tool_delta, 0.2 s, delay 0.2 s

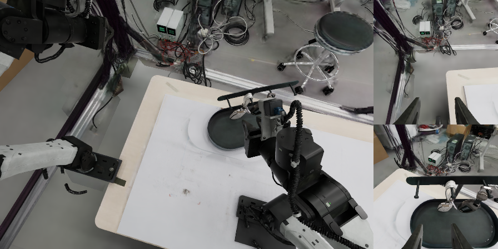R 174 502 199, -21 50 84, 97 2 23, 37. L -213 389 404, 21 70 68, 94 3 -33, 44. Camera 704, 0 93 36, 100 0 0

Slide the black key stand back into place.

R489500499501495497501 L500500500500500500501
